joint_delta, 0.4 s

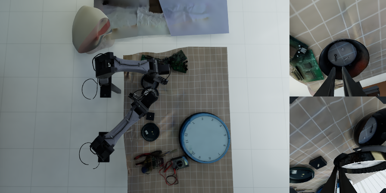R joints 46 114 94 -56 1 -104, 304 86 99, 16 17 -97, 49 84 23, 4. L joints 6 104 76 -59 5 29, 333 253 71, 2 -7 -100, -40 -91 5, 19. Camera 291 49 1027, 0 8 -100, 100 0 0

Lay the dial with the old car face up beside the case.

R555570456509716533496 L495540450593457468499
